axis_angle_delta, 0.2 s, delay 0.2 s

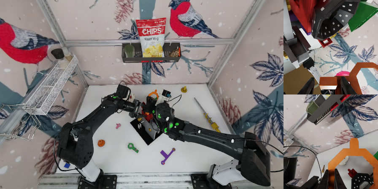R 363 18 279, 94 32 -14, 16 -76 -63, 11. L 322 37 199, -4 -89 -45, 74 -33 59, 43. Camera -51 62 798, 65 0 -76, -1 -100 -1

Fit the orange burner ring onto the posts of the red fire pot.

right position: 0.1 -0.3 -0.3; rotation: -0.46 0.87 -0.15 0.7; gripper: 0.0
left position: 0.0 0.2 0.3; rotation: 0.34 -0.66 0.67 0.5; gripper: 4.4
